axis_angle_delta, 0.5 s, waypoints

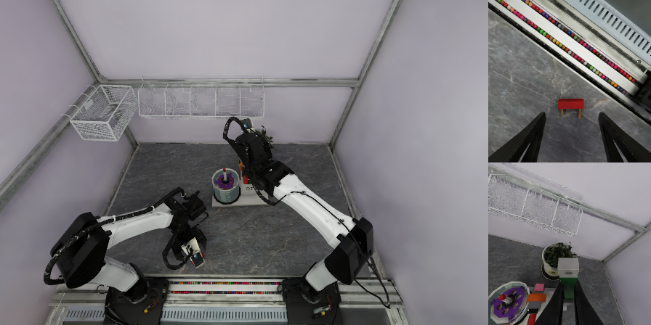R 408 -106 364, 96 -7 -28, 3 -95 32, 16. L 116 120 60, -31 -21 -93, -57 82 0, 73. Camera -132 -64 886, 64 0 -77, 0 -100 0

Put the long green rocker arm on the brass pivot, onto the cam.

right position: 0.0 1.6 -1.0; rotation: -1.00 0.08 0.01 9.9; gripper: 0.0
left position: -0.1 -0.1 0.1; rotation: -0.11 0.23 -0.97 0.6; gripper: 7.3
